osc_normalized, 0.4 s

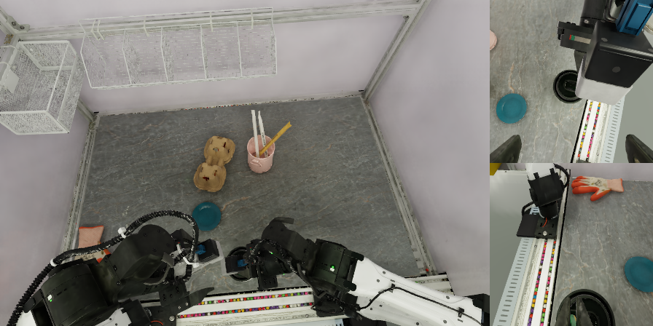R 100 13 224, -5 81 -58, 100 6 0, 6. L 105 79 315, 12 -59 -80, -96 -26 6, 90. Camera 54 -17 895, 43 -2 -90, -9 -100 -2

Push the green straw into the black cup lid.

[-0.001, 0.000, -0.062, 0.004, 0.006, 0.004, 0.89, 0.000, 0.000, 0.000, 0.000, 0.000, 0.000, -0.97]
